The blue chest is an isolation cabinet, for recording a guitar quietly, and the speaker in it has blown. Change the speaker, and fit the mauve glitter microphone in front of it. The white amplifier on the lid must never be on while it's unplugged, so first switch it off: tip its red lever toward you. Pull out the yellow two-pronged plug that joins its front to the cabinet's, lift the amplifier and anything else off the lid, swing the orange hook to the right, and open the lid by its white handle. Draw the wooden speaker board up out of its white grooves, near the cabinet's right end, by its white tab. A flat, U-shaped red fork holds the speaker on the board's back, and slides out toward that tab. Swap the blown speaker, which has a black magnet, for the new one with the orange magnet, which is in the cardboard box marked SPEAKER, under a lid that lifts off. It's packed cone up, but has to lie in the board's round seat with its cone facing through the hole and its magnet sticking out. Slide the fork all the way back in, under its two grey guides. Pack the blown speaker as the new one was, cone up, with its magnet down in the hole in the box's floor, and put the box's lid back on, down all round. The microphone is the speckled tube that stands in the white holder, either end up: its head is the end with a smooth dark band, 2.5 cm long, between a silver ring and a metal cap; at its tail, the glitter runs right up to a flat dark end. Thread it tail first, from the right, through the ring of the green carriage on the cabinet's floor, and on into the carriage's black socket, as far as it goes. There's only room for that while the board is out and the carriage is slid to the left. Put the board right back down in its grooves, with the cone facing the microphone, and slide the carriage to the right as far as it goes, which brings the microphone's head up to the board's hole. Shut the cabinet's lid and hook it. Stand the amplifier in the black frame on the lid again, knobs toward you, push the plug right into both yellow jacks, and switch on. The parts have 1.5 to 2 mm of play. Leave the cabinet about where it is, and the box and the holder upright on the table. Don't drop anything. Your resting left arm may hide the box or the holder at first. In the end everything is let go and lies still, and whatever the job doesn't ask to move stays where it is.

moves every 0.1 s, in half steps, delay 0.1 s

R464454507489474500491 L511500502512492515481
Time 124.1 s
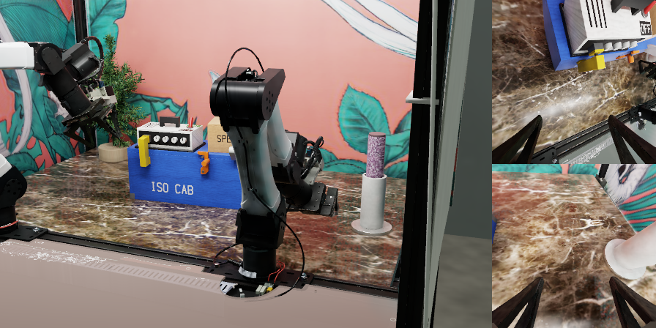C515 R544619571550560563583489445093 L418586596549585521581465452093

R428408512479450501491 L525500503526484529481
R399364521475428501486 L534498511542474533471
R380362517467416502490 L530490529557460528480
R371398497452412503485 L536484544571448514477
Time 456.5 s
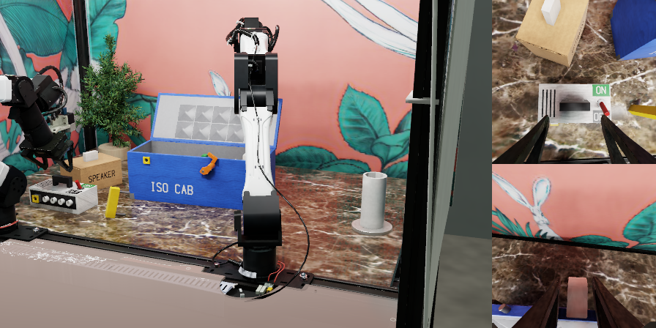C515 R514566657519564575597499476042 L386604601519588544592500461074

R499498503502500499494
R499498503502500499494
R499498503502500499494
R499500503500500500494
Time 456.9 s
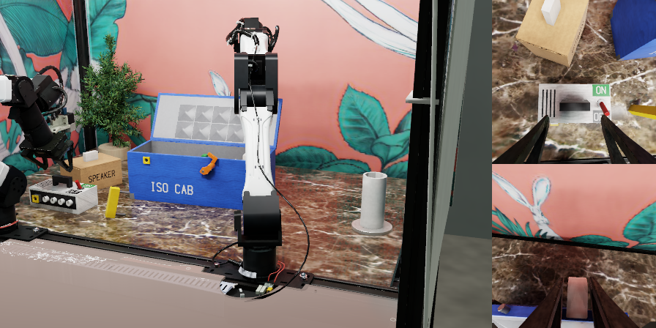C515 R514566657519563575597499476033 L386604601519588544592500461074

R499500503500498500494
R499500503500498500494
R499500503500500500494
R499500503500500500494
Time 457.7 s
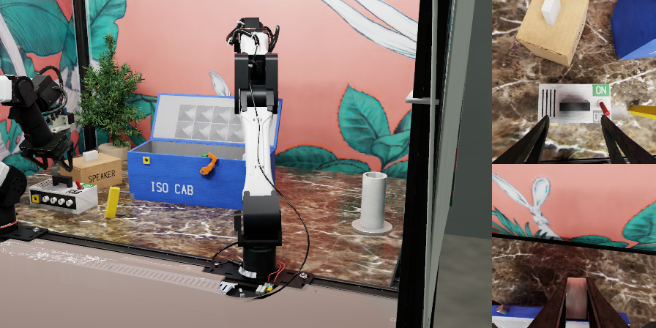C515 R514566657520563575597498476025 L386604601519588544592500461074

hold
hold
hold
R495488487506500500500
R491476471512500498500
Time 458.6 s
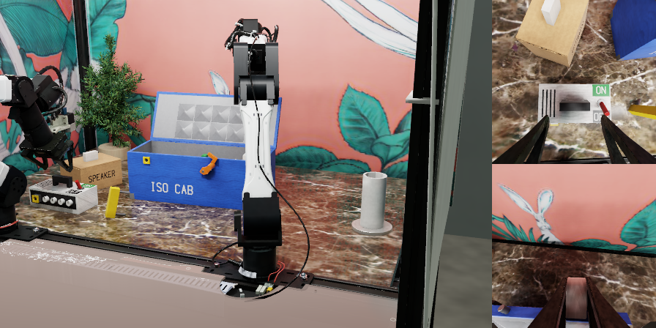C515 R513563653521554581597500475025 L386604601519588544592500461074

R468454375
R466466365
R466484363
R466498363
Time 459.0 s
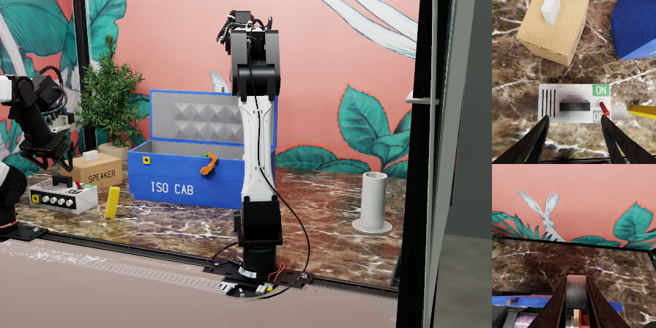C515 R508557636521553582597500475025 L386604601519588544592500461074

R467518367
R468530371
R471548378
R474560386
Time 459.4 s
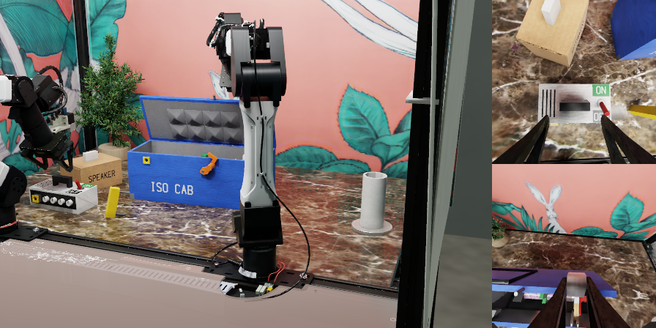C515 R503559619521553582597499475025 L386604601519588544592500461074

R476574396490500502500
R479586403484502504500
R483600415484502504500
R483612421484502504500
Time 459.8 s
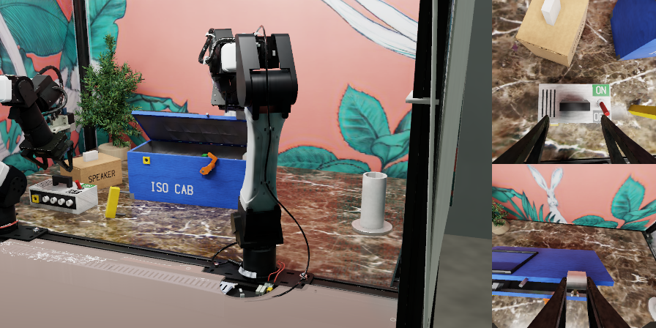C515 R499568605521555581597499476025 L386604601519588544592500461074

R490606440494502500500
R495592457504502499500
R499568475516502496500
R501546487526504496500
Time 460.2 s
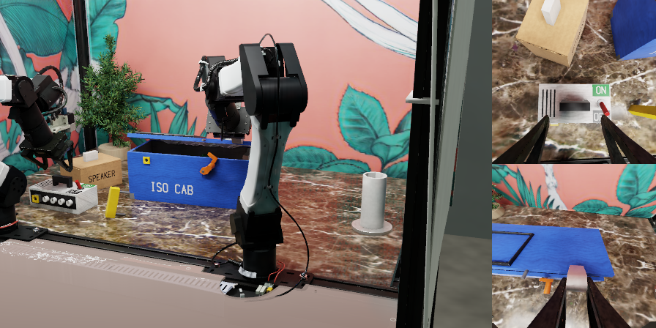C515 R496585594520557580597497478026 L386604601519588544592500461074

R503522497535504496500
R504508500541504495500
R505498502545504494500
R505498502545502494500
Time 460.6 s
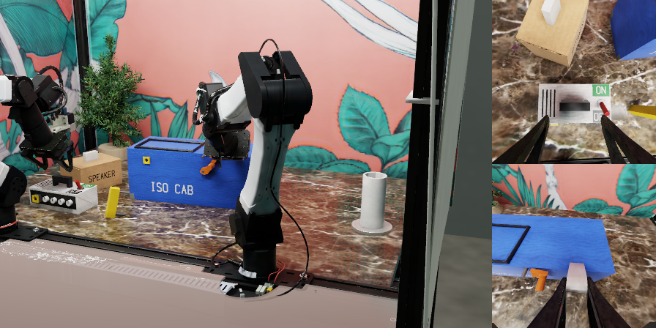C515 R496592593521545587597499477026 L386604601519588544592500461074

R504496500532502494500
R504496500519500495500
R504496499509500495500
R504498499507500495500
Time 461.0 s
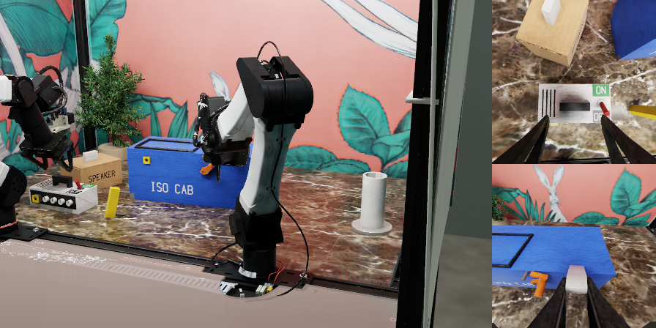C515 R496592593523535591597500476025 L386604601519588544592500461074

R503498497505500496500
R506498498
R506498498
R504498499
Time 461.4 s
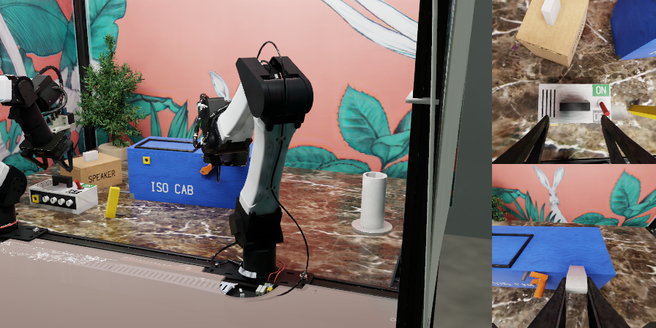C515 R496592593523534591597500476025 L386604601519588544592500461074

R503498497
R503498497503500497526
R503498497503500497526
R503500497504500499515
R506502493
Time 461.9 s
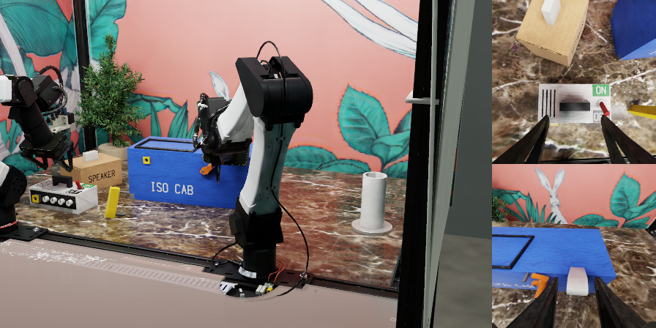C515 R496591594523532592597500476050 L386604601519588544592500461074

R506506493
R504504494
hold
hold
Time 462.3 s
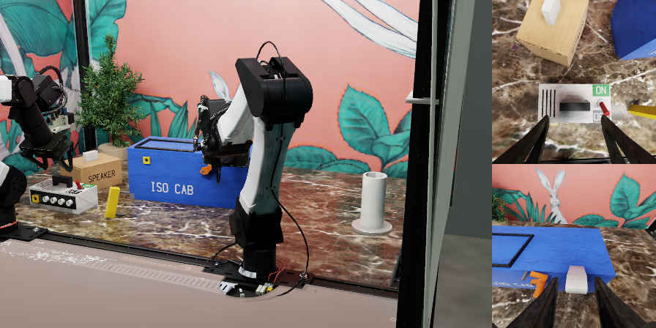C515 R496592593523532592597499476050 L386604601519588544592500461074

hold
hold
hold
hold
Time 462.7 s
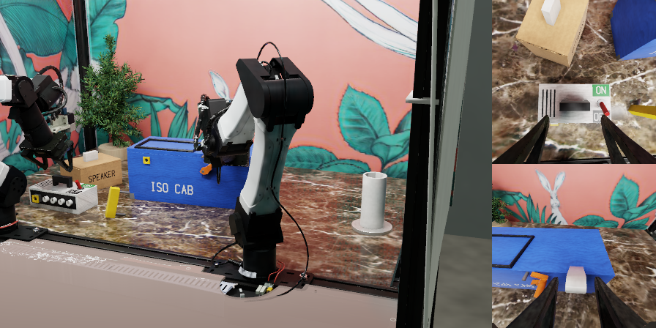C515 R496591593523532592597499476050 L386604601519588544592500461074

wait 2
R493492464
R484480429
R471488417501498502500
R469510424500500506500
R451558450501504515495
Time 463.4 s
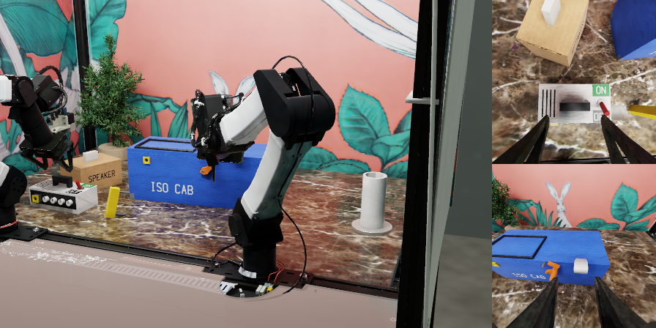C515 R490586583517527595598504481050 L386604601519588544592500461074

R427582472505508524495
R438562528512518527494
R461532577519526529494
R488490575523526528494
